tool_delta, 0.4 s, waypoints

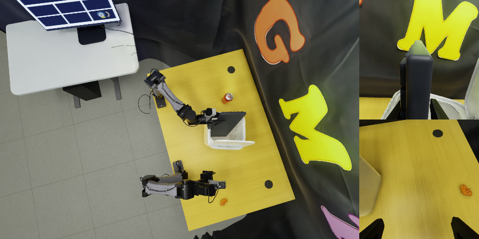R 199 1074 -210, 70 71 5, 7 0 -100, 83. L 237 983 142, 99 -16 5, 0 -26 -96, 31. Camera 1330, 0 99 14, 100 0 0

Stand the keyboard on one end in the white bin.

R500500500500500500501 L491486501502495504536
